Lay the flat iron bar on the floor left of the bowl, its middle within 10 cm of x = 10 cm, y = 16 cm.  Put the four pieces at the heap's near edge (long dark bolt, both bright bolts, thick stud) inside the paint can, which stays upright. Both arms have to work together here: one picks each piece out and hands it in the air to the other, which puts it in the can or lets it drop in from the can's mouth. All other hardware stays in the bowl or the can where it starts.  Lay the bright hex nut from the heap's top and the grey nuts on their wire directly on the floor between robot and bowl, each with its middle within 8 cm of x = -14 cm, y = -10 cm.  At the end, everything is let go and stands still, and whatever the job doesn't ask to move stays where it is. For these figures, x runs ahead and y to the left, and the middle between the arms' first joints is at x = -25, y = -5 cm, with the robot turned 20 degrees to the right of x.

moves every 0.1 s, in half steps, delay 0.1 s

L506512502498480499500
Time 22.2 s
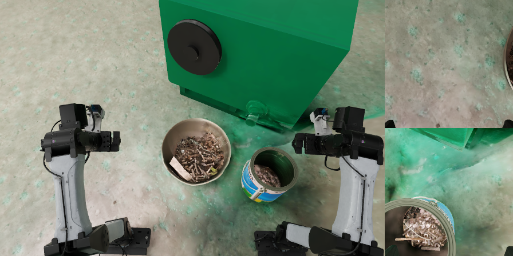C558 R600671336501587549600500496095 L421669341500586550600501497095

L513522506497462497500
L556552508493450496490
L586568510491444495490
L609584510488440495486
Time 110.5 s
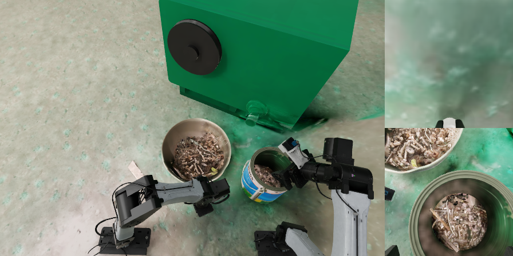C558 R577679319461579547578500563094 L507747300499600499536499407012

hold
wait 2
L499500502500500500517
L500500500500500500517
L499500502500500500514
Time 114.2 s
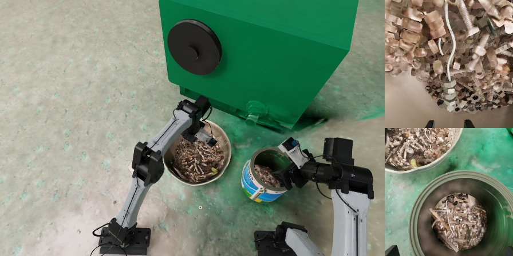C558 R577679319461579547578500563094 L501722372508599510439512422027

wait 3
L502504507503498500500
L505512512504496498500
L504528514504494498500
L500542513503492500500
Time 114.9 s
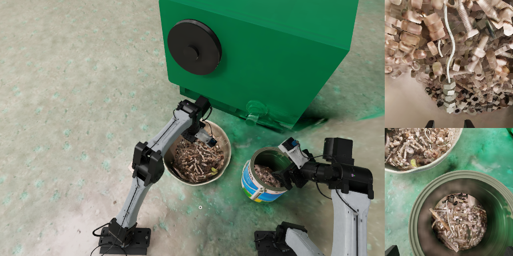C558 R577679319461579547578500563094 L502722372508599509438513422027

L498550509502492501500
L499542510503494500500
L501534511504494498500
L501530511504496498500
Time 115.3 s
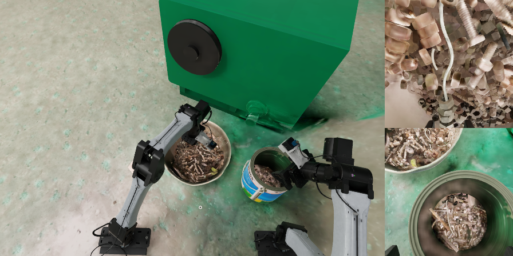C558 R577679319461579547578500563094 L502730372507599508439511421027

L501524508
L499518507
L498512506
L499508504
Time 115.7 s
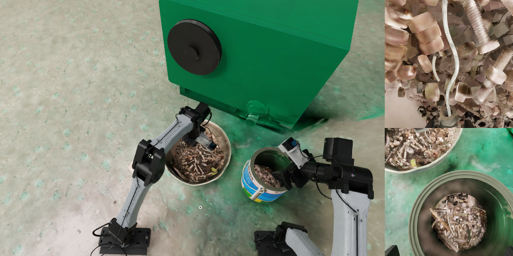C558 R577679319461579547578500563094 L502733373508599509439512421027

L497504503
L496504502
L496502502
L496502502
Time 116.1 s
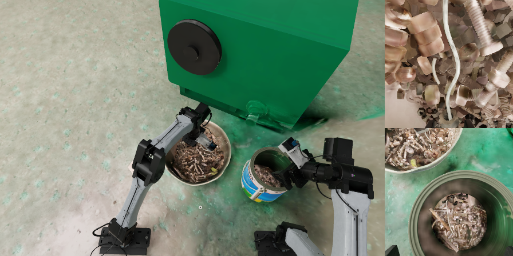C558 R577679319461579547578500563094 L502734373508599509440512421027

L496502502
L496502502
L496500502500498503473
L496500502500498503473
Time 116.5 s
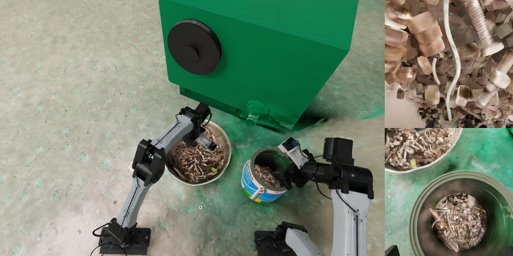C558 R577679319461579547578500563094 L502734373508599509440512421021

L496500502502498501486
L496500502502498501486
L496500502502498501486
L492488494497494503490
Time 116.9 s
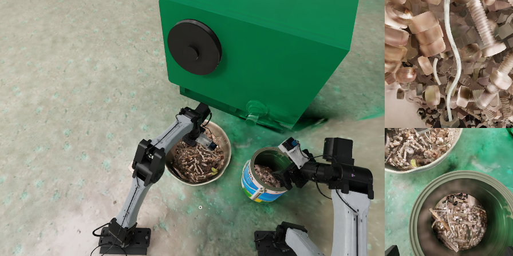C558 R577679319461579547578500563094 L502734373508599509441512421015

L489478488496490505490
L494448466495480503490
L499420445496472502490
L510392414498462499490
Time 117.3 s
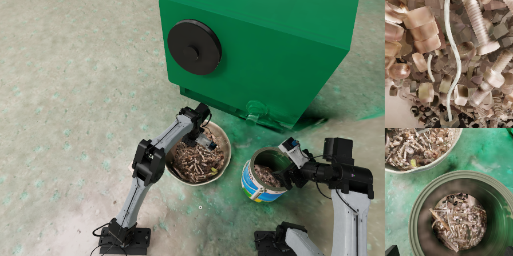C558 R577679319461579547578500563094 L501734371505600507446508416015

L521364387504454495490
L527372358502450494490
L526398344501444493490
L517440334495442496490
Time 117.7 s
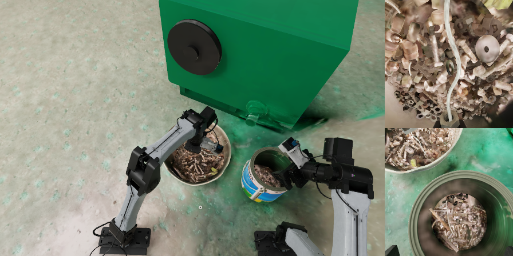C558 R577679319461579547578500563094 L504719354504600508463509407015

L512468333493438499490
L520480339495438496490
L530482345498438490490
L533504361502438486490
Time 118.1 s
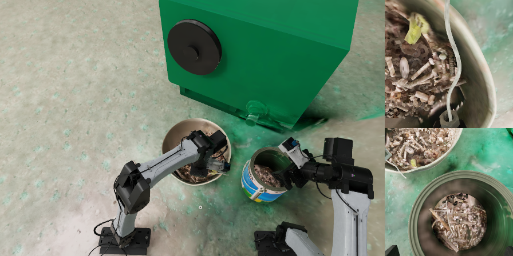C558 R577679319461579547578500563094 L506717326499600503487503401015

L536528376501438483490
L532564391499440486490
L534588400497442485490
L531596414497450487490
